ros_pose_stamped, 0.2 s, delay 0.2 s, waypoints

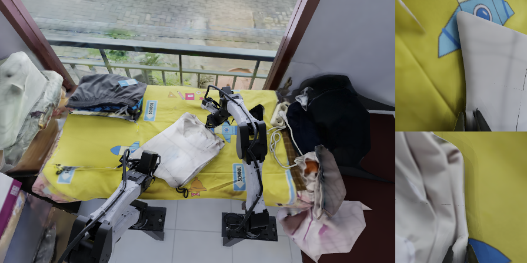R 467 -30 24, 0 51 -86, 69 -63 -37, 10. L 211 236 29, 52 21 -83, 80 -46 39, 10. Camera -142 -5 976, 51 2 -86, 7 -100 2
right_pose: {position: {x: 0.4667, y: -0.0304, z: 0.0237}, orientation: {x: -0.896, y: -0.356, z: -0.099, w: 0.245}}
right_gripper: {position: 0.0102}
left_pose: {position: {x: 0.2112, y: 0.2361, z: 0.0290}, orientation: {x: 0.803, y: 0.518, z: 0.291, w: 0.054}}
left_gripper: {position: 0.0101}

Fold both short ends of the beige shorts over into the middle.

right_pose: {position: {x: 0.4621, y: -0.0279, z: 0.0454}, orientation: {x: -0.900, y: -0.355, z: -0.094, w: 0.234}}
right_gripper: {position: 0.0067}
left_pose: {position: {x: 0.2165, y: 0.2344, z: 0.0460}, orientation: {x: 0.805, y: 0.516, z: 0.288, w: 0.045}}
left_gripper: {position: 0.0073}
